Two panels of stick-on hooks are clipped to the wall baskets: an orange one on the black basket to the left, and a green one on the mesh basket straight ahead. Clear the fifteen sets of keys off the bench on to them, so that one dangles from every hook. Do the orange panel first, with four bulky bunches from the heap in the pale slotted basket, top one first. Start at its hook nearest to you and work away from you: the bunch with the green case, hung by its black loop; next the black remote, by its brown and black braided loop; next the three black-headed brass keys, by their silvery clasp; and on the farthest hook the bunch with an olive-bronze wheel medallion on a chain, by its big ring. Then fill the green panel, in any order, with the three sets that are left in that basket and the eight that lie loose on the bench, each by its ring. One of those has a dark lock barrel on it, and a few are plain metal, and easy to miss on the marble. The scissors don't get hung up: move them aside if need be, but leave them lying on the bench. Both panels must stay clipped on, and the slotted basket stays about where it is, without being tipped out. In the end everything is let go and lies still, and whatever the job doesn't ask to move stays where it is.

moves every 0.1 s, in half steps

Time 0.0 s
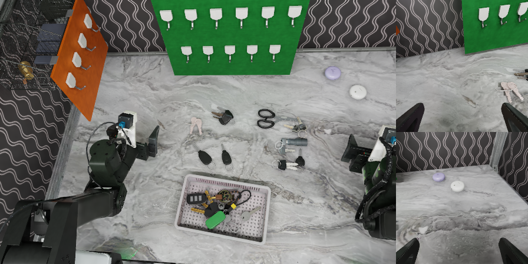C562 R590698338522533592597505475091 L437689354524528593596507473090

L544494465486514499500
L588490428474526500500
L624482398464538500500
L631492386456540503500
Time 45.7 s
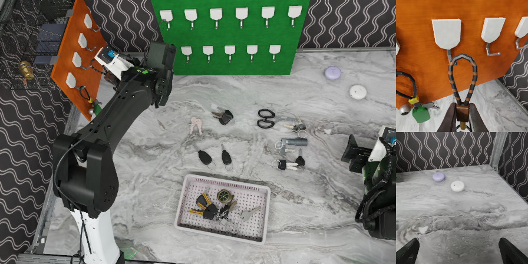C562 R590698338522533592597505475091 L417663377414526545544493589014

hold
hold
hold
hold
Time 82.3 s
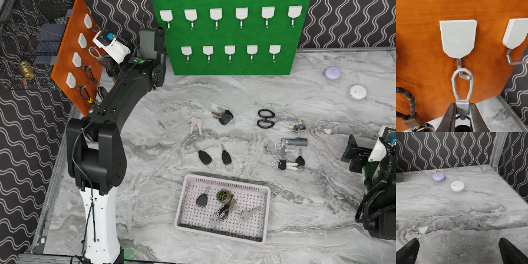C562 R590698338522533592597505475091 L409665393410518540540497592015

L500514500
L502508504
L502508504
L502508504
L502508504
L502508504
L502508504
L502508504
L502508504
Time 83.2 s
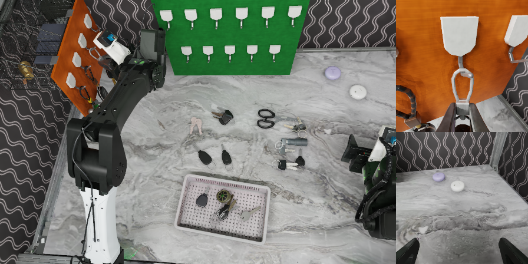C562 R590698338522533592597505475091 L409665393410517540540497592015

L502508504
L502508502
L502508502
L502508502
L502506502
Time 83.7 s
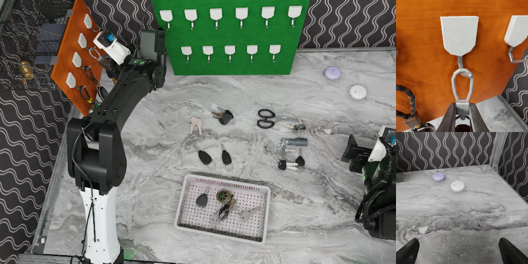C562 R590698338522533592597505475091 L409665393410517540540497592015

L502506502
L502506502496502498514
L502508502496502498514
L502506502498502498509
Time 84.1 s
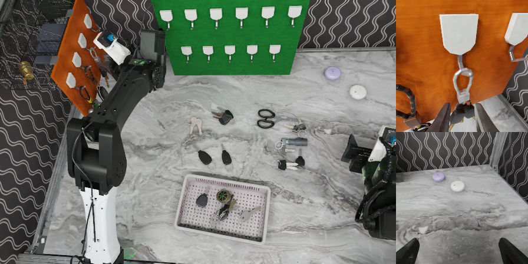C562 R590698338522533592597505475091 L409666393410518540540498592028

L502504502
L502504504
L502504504
L502502504
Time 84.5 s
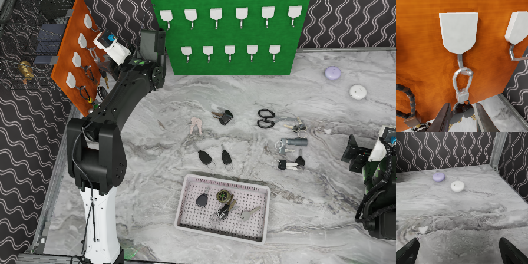C562 R590698338522533592597505475091 L409666393410518540540498592028

L502502504
L502502504
L502502504
L502502504
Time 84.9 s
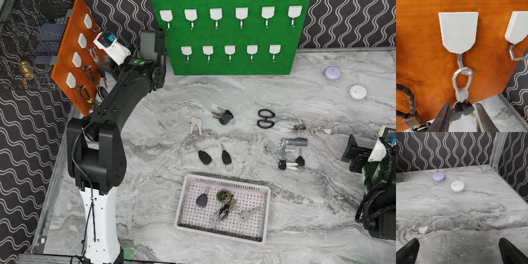C562 R590698338522533592597505475091 L409666393410518540540498592028

hold
hold
L522486495
L543472485
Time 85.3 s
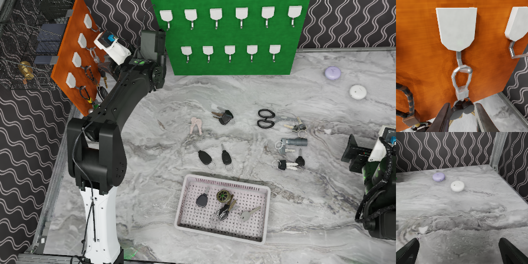C562 R590698338522533592597505475091 L409667393410519540541499591028

L555462454
L559458424
L565468392496506500500
L560454374496510496500
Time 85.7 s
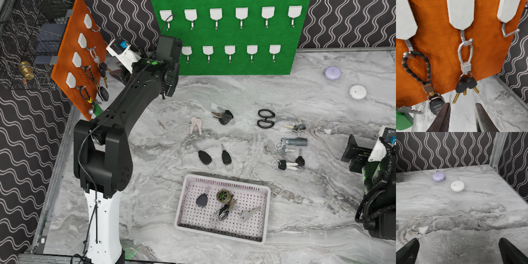C562 R590698338522533592597505475091 L419668385412523542544504590028

L572450369491524487500
L589462378487538477500
L605488385476552471500
L614508393468560468500
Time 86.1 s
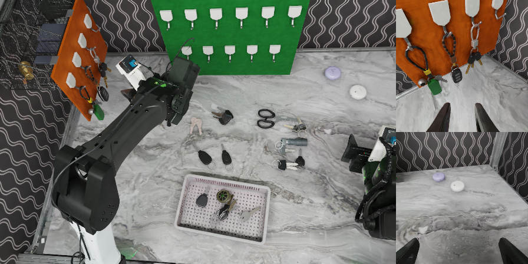C562 R590698338522533592597505475091 L433665365424536555561508579028

L616520401464564470500
L614526405464568472500
L614530405464570474500
L616530405466572474500
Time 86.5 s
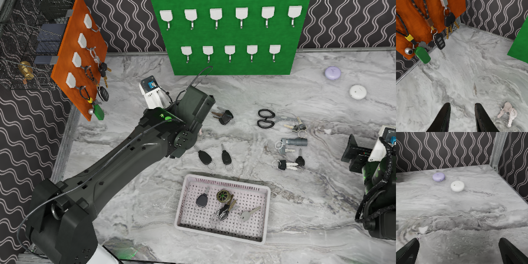C562 R590698338522533592597505475091 L448671352447554565582513556028

L618530406468574474517
L618532406470576476517
L618536406473578478525
L618534406475580478517
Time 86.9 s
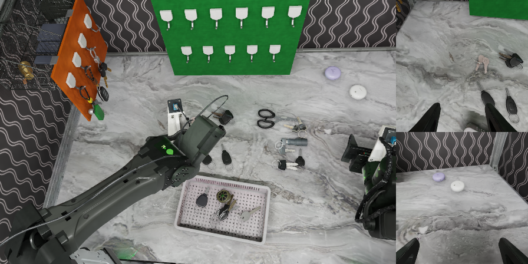C562 R590698338522533592597505475091 L466679335482572567598511515056

L621534408479582477514
L621532408480582475506
L623532408482584475500
L625530408484584473500
